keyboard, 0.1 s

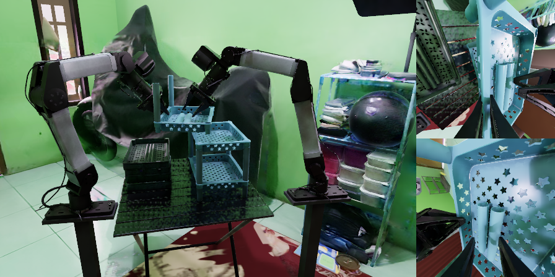R -67 217 998, -61 79 5, 79 61 1, 40. L -156 228 1002, 63 76 16, 78 -63 -4, 12. Camera 504, 0 31 95, 100 0 0

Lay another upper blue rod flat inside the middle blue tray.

R> a1 r6 s11 i4 z10 L> x12
